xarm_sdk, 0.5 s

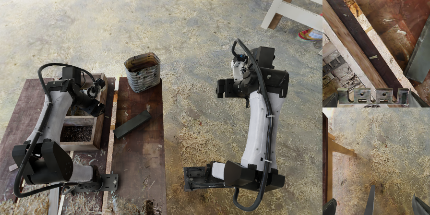R 279 -308 301, 48 0 -88, -2 -100 -1, 92. L 307 254 155, 25 -16 -95, -57 -82 -1, 82. Camera -90 -29 866, 47 -2 -88, -4 -100 0
right.set_servo_cartesian([278.7, -307.8, 301.1, -179.3, -28.6, -1.2])
right.set_gripper_position(850)
left.set_servo_cartesian([307.2, 253.8, 154.8, -179.4, -17.3, -35.2])
left.set_gripper_position(758)

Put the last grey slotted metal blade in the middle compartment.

right.set_servo_cartesian([278.9, -307.8, 301.4, -179.3, -28.7, -1.2])
left.set_servo_cartesian([331.2, 315.0, 156.9, -178.9, -19.1, -17.9])
left.set_gripper_position(700)
